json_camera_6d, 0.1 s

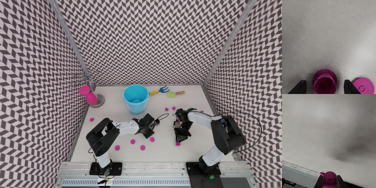R 262 331 813, -22 88 43, 96 13 23, 19. L 67 287 881, 38 42 82, 50 66 -56, 51. Camera 887, -2 -64 -77
{"right": {"position": [0.262, 0.331, 0.813], "rotation": [-0.151, -0.462, 0.874, 0.963, 0.129, 0.235], "gripper": 0.019}, "left": {"position": [0.067, 0.287, 0.881], "rotation": [0.778, -0.626, -0.047, 0.497, 0.660, -0.564], "gripper": 0.051}}

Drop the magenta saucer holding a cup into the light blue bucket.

{"right": {"position": [0.262, 0.323, 0.809], "rotation": [-0.153, -0.475, 0.867, 0.962, 0.128, 0.241], "gripper": 0.014}, "left": {"position": [0.068, 0.292, 0.888], "rotation": [0.776, -0.628, -0.050, 0.498, 0.660, -0.563], "gripper": 0.051}}
